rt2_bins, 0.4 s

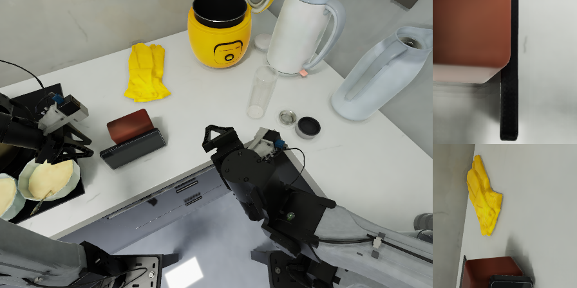R 264 -12 140, 84 36 -41, -29 -34 -89, 92. L 280 313 104, 10 -62 -78, -85 -46 25, 42. Camera 53 0 549, 46 -2 -89, -2 -100 1

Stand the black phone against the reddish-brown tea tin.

0 128 128 128 128 128 128 1 129 133 141 127 129 128 138
